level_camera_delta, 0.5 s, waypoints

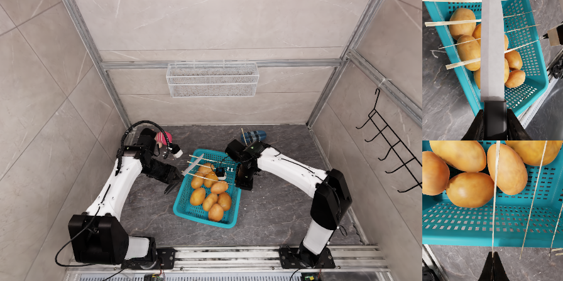R 119 742 384, -8 100 3, 18 -1 98, 1. L -140 677 382, 59 80 11, 72 -46 -52, 24. Camera 883, -1 76 65, 100 1 0

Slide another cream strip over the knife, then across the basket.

R499515504497497496499 L499500500501499500476
